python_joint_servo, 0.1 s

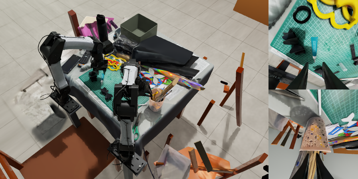R joints 37 100 77 -68 40 -95, 313 -157 138, 37 -52 -77, 76 65 -7, 18. L joints -10 94 63 -59 1 -52, 274 211 69, -1 -1 -100, 67 -74 0, 37. Camera -228 -502 1060, 44 38 -81, 66 -75 0
right.servo_j([0.642, 1.743, 1.338, -1.185, 0.692, -1.651])
right.gripper.move(0.018)
left.servo_j([-0.177, 1.638, 1.099, -1.038, 0.011, -0.908])
left.gripper.move(0.037)

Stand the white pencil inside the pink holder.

right.servo_j([0.717, 1.764, 1.447, -1.349, 0.678, -1.412])
right.gripper.move(0.017)
